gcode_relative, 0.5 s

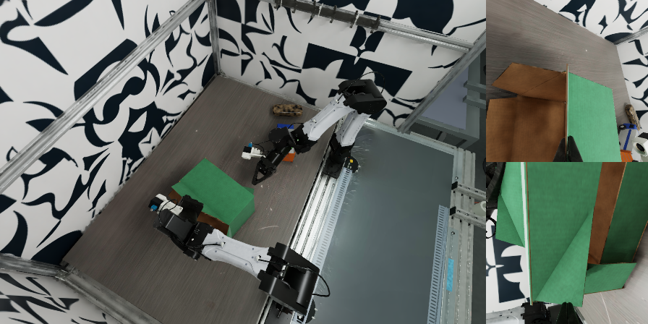R 257 13 122, 26 90 -34, 1 -36 -93, 0. L 426 194 176, 55 -67 -51, -18 -68 71, 3. Camera 127 384 944, 22 -45 -87, -90 -44 0

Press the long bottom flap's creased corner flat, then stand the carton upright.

T1 G91 G1 X2.3 Y3.5 Z4.8 A0.2 B0.1 C-0.4 S0.0
T2 G91 G1 X0.0 Y0.0 Z0.0 A0.0 B0.0 C0.0 S0.0
